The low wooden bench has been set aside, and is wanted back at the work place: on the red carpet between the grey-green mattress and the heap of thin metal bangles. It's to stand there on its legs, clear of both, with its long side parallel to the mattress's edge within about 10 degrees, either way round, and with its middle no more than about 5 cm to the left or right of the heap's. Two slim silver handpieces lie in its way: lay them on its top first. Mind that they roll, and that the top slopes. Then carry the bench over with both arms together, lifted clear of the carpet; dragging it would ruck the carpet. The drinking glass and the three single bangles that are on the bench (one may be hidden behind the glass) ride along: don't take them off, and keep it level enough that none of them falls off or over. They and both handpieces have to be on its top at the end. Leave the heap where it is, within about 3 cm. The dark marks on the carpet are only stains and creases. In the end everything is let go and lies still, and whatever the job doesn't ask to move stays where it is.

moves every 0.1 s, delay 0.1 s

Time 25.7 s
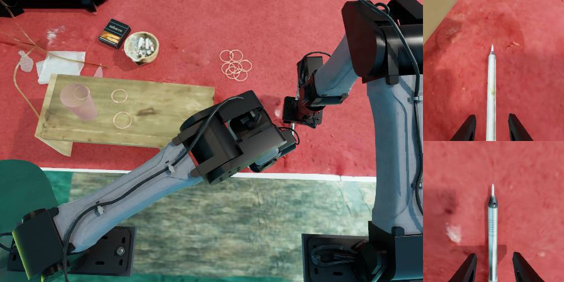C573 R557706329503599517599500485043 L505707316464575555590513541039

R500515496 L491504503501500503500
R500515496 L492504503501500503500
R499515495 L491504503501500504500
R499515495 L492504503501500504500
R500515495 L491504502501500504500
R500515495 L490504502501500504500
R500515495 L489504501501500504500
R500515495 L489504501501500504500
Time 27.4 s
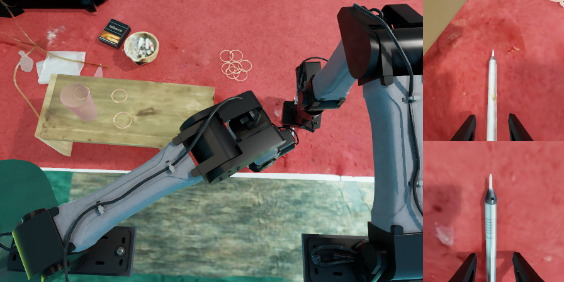C573 R558710327503599515599500485043 L505707318463573557590514541039

R499500504 L496504497
R499500504 L496504497
R499500504 L496504497
R500500504 L496504497
R499499504501501500487 L496504497498500501489
R499498502501501500487 L496504497498500501489
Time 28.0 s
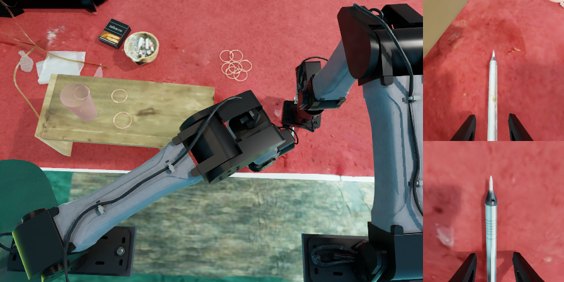C573 R558710328503599516599500485037 L504707318463573558590514541034

R500499500500500500463 L497504497498500501466
R500499500500500500469 L497504497498500501472
R500499499500500500489 L498503497498500500490
R500499499500500500489 L498502497498500500490
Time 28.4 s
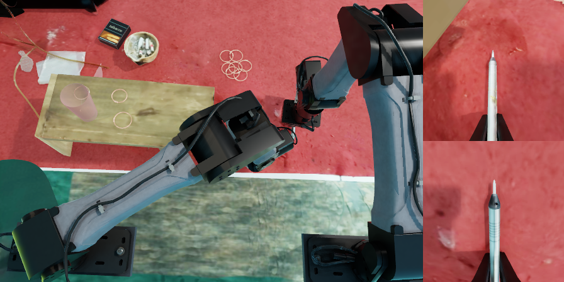C573 R558710328503599516599500484011 L504707318462573558590514541011

R500499499500500500489 L499502497498500500490
R500497499 L500498497
R500495499 L501494497
R500490499 L505483497498502500490
R500485499 L509472496498504500490
R500475499500502500490 L514458497497510499490
R500466500500503500490 L526444501498516496490
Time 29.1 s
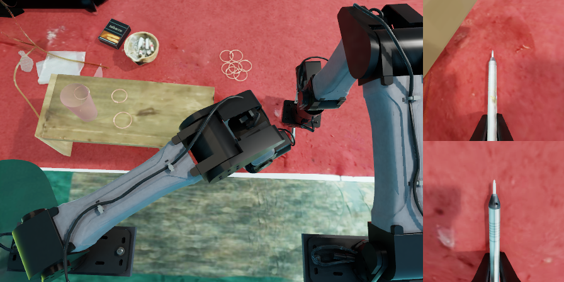C573 R558709326503599515599500484011 L499706315460573555590521537011

R500454505501506500490 L536433509500521492490
R500447510501507500490 L540428514502525490490
R499445506500509500490 L535431514502528490490
R498447500498511500490 L529434514502529490490
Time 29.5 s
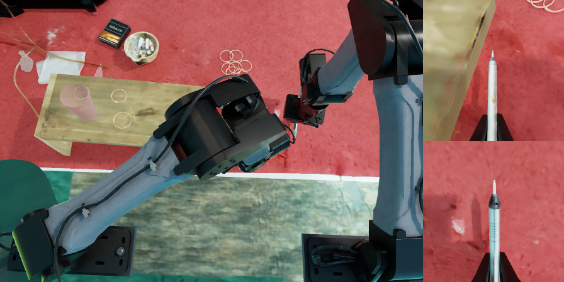C573 R557696330503598519597502477011 L502689314475577558597521513011

R493450492496512500490 L522437515502529489490
R489453489495512500490 L519437519502529488490
R481456487495512500490 L511446522502530488490
R477458487495512500490 L507454523503531487490
